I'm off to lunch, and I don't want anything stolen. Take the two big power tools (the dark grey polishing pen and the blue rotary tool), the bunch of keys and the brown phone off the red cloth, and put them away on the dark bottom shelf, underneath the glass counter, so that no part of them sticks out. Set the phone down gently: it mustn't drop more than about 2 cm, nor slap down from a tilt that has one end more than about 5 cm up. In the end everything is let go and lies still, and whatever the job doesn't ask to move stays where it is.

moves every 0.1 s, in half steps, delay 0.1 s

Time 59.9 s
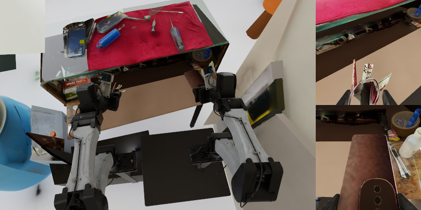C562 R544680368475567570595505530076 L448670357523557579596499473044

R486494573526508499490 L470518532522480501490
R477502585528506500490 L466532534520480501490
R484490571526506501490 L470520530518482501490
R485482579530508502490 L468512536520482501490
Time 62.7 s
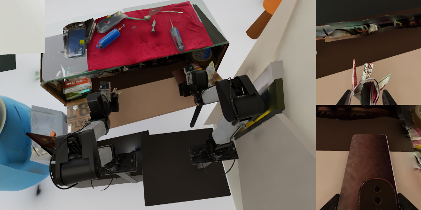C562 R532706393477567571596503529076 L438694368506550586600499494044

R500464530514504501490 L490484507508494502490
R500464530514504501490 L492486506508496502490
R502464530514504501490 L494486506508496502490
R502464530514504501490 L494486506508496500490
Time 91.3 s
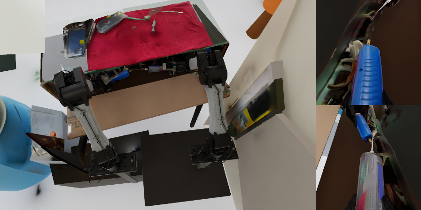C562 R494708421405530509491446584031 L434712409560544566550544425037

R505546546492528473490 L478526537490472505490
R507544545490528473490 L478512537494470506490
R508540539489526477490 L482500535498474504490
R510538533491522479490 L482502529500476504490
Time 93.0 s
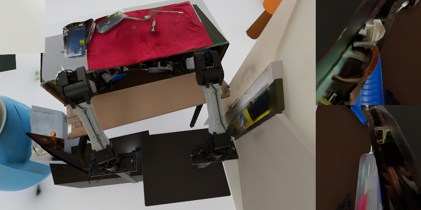C562 R494717427412545518496456590047 L430717414548549573563538433050

R514442495516500505500 L504452492500502492500
R514432505521498511500 L508454496503504486500
R512432505523492515500 L508466494501506482500
R514440503523490517500 L504470494499506480500
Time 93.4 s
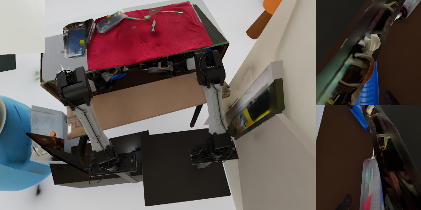C562 R494713424411542517496455589047 L432712412552547572563536431050

R516442499523488519500 L502470494499504478500
R516444497523486519500 L504468496499504478500
R517444489521484519500 L506466496499506478500
R517444481521482519500 L506466494499506478500
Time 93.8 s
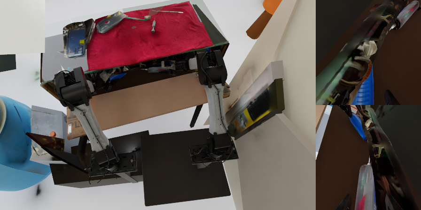C562 R495708424406531513495448585047 L433709410559540569565526429050

R520442467517482521500 L507466486499504476500
R523442453513482521500 L507466480497504476500
R524444439505486516500 L514468465497504476500
R524440433501490514500 L517468453499502478500
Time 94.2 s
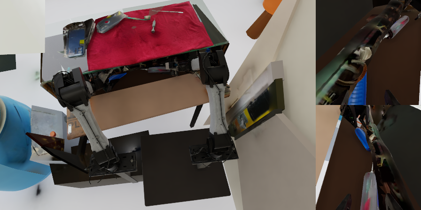C562 R497705419403522506493445583047 L435708407565535567566516427050

R526454423489494509500 L519466445503502482500
R527464421484498505500 L517466445507502488500
R529474422478502501500 L515468447510502495500
R531474422474506497500 L515472447510504499500
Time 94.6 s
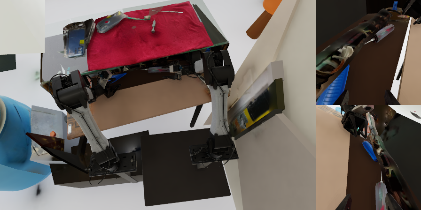C562 R500700405402518501492454588047 L439706395570529565567506426050

R532474424470508492500 L515470443512506503500
R534474426467510488500 L516470439514508507500
R534476436465512484500 L516456435515512513500
R529482446465512480500 L516452439513514515500
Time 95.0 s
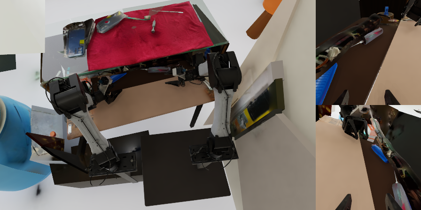C562 R503697395402519500494467594047 L441703386572527564565507424050

R526490459469510480500 L515454447509514515500
R524500457477508483500 L515474449503512510500
R525508453485506485500 L517494449498508506500
R523510453491506487500 L515504453496506504500
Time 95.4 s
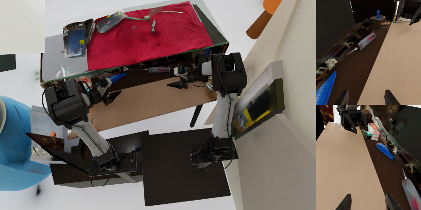C562 R506694388403524500495482598047 L443695379574527562560516421050

R520506461497504488500 L512502461496504504500
R518504471501504490500 L510496471
R515502481503504490500 L507496478
R515506485505504490500 L507498480
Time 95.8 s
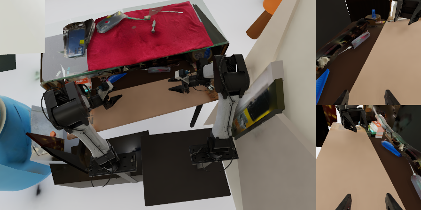C562 R508695383403526499496486599047 L445695374575528560558515420050

R513510487505502490500 L505500482
R513514489504502492500 L505500480
R513518489504502492500 L505498480
R513518489502504492500 L503498484
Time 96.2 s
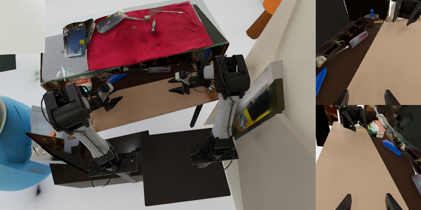C562 R508696382403526499495485599047 L445695372575529560558515420050

R513516489502504492500 L503496488
R512512493502504492500 L500498492
R510510497502502492500 L502498494
R510508497502502492500 L502498494
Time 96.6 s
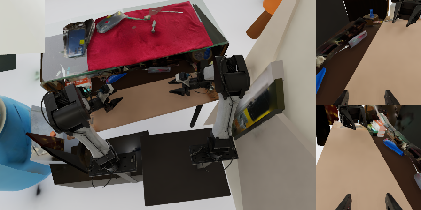C562 R508697381403526499495485599047 L446695371575529560558515420050

R510508497502502492500 L502498494
R510508499502504492500 L502498494
R510508499502504492500 L502498496
R510508499502504492500 L502496496
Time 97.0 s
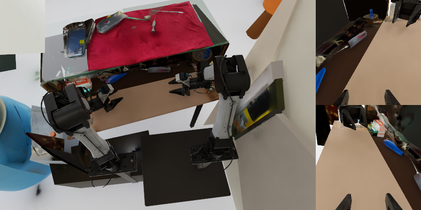C562 R508697381403526499495484599047 L446695371575529560558515420050

R510508497500504492500 L500496496
R510508497500504492500 L500498496
R510508497500504492500 L502496496
R510508497500504492500 L500496496
R510508497498504492500 L500496496
R510508495498504492500 L500498496
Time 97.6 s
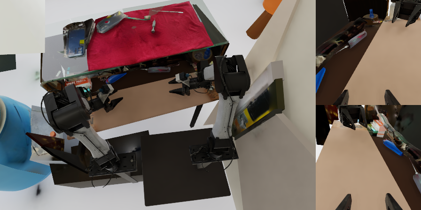C562 R508697381403526500495483598047 L446695371575529560558515420050

R508506496500502494500 L500496496
R508504496500502494500 L500496496
R508504496500502494500 L500496496
R508504496500502494500 L500496496
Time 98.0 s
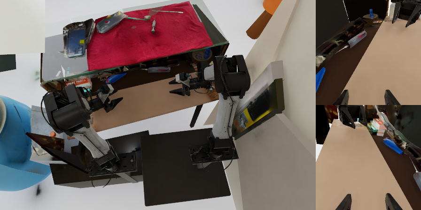C562 R508697381404527500495484599047 L446695371575529560558515420050

R506504496 L500496496
R506504496
R506502496
R506502496
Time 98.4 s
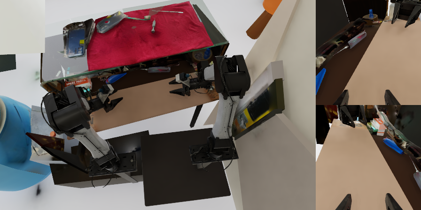C562 R509697381404527500495484599048 L446695370575529560558516420050

R506502496
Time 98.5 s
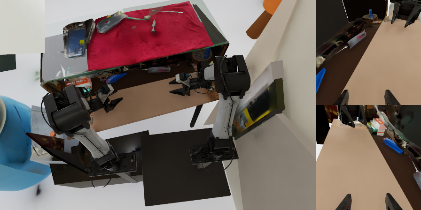C562 R509697381404527500495484599048 L446695370575529560558516420050

done
